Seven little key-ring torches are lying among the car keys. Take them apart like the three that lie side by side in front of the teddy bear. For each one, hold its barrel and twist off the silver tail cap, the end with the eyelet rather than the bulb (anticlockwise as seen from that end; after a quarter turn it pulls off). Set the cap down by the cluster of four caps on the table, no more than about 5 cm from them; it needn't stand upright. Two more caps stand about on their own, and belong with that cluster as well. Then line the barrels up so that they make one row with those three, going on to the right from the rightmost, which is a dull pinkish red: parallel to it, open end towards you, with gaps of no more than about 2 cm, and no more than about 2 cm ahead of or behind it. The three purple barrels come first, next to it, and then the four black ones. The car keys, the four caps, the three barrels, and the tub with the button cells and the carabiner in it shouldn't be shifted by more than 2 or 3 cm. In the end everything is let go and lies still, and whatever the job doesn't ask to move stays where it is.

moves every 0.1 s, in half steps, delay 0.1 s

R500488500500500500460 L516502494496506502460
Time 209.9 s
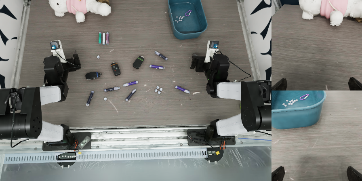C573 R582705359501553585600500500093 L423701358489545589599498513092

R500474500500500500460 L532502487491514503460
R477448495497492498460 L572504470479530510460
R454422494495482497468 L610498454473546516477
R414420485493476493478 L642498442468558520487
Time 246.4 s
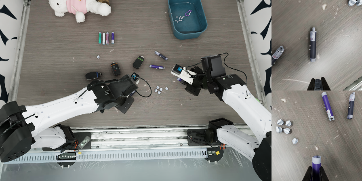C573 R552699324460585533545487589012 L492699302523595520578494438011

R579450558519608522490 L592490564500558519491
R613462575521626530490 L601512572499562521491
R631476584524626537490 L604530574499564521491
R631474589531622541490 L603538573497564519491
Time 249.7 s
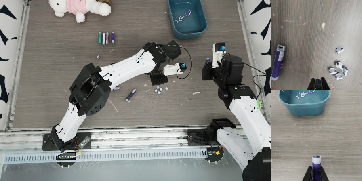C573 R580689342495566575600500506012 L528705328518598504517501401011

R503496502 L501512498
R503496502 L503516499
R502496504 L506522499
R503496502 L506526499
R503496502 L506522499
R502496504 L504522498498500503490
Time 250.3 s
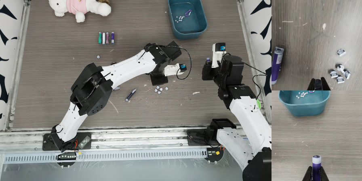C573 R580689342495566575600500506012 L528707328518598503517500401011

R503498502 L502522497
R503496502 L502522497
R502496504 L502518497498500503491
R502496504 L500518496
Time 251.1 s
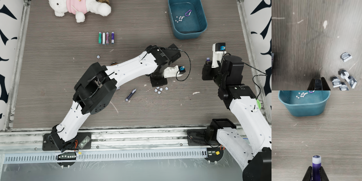C573 R580689342495566575600500506012 L528713328515599501517499401011

R503498502 L500520493
L499520494497500505491
L500500500500500500490
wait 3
L500496500501500498514
L502490501501500498510
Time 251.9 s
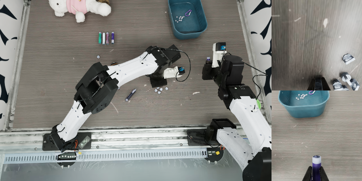C573 R580689342496565575600500506012 L528714328514599501517498401011

L506464506505500492508
L509436508510500488500
L510412511514500483500
L513390513516500479500
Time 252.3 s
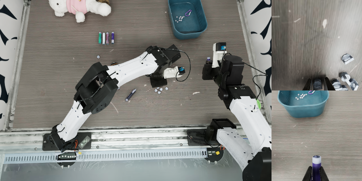C573 R580689342496566575600500506012 L528713328515599501517498401021

L511396512516500479500
L507414507512500484500
R488500504501502506490 L503430507513498487500
R473500509501502513490 L501438506515496488500
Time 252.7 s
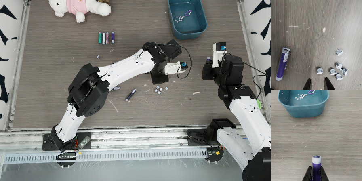C573 R580689342496565575600500505012 L529703329522597506517502401021

R438500522503504533490 L491430511538484477500
R406498532505504548490 L479422518563472465500
R374492545504508567490 L453414536586454448500
R358482554505510581490 L453398562604444431500
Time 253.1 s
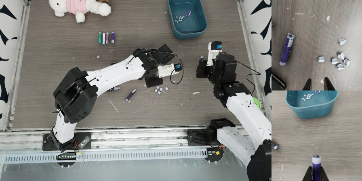C573 R571691344488565575599514504012 L522701327525595520523514404021

R348474562501512591490 L441394588609432416500
R343458570498512596490 L431390603609426404500
R335446575494510598490 L432384602600426400500
R332444573491506599490 L429376595595428397500
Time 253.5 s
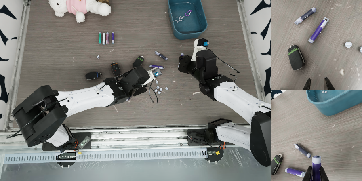C573 R550695351468562572587549496012 L508701331535570562550542424021

R331448567482504598490 L444372587581438407500
R330454562474500595490 L461374579569448416500
R339454554470496588490 L483394570548464436500
R349456546469492582490 L500418559534478455500
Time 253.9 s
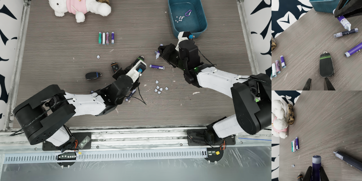C573 R527694362447551567558580485012 L500695341532536587578542454021

R383462530473492564490 L505436548522488469500
R413470518480492546490 L511448543515492476500
R445474505488492530490 L509454530512494481500
R461478501495492518490 L510460518511496483500
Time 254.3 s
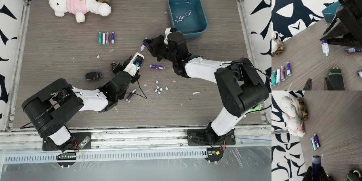C573 R512692367433542561533591473012 L500690348530526592585537462021

R471482498498492511490 L508466510510498485500
R475484498500494507490 L506470509509498487500
R477486499501494506490 L505468508509498487500
R477488499502494504490 L505468508508496488500
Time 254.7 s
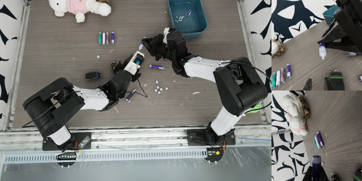C573 R511691368431541560529591471012 L500690349530525592585536462021

R477486499502492504490 L505470508508496488500
R477486499503492502490 L505470508508496488500
R477486499503492502490 L505470508508498488500
R477488499503492502490 L506470506508498488500
R478490498503492502490 L506470506508498488500
